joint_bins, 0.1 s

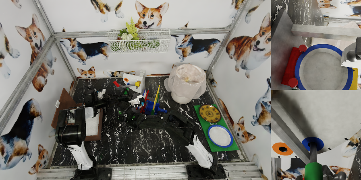R joints 60 132 93 39 64 83, 418 118 213, 100 -6 -1, -2 -12 -99, 25. L joints 4 105 50 25 60 -63, 421 187 138, 48 -84 -25, 13 -22 97, 39. Camera -128 69 894, 63 -1 -77, -3 -100 -1

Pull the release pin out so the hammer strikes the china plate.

129 126 129 118 129 134 0 128 128 128 128 128 128 113
